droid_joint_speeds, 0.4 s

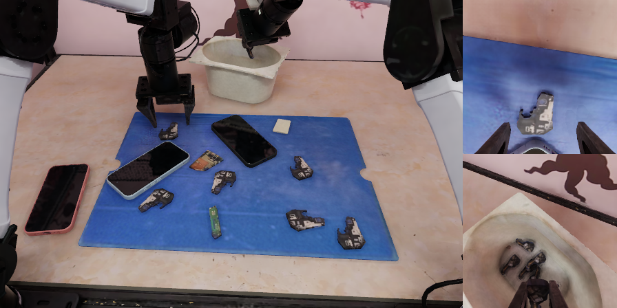R joints 27 137 125 -34 0 3, 564 -18 136, 63 31 -71, 42 -91 -3, 18. L joints -21 126 100 -62 1 -30, 395 147 34, 2 -1 -100, 14 -99 1, 62. Camera -154 -1 445, 74 3 -68, 4 -100 0

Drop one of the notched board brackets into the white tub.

[0.00, 0.00, 0.00, 0.00, 0.01, -0.01, 0.62, 0.00, -0.01, -0.01, 0.02, -0.01, 0.00, 0.33]
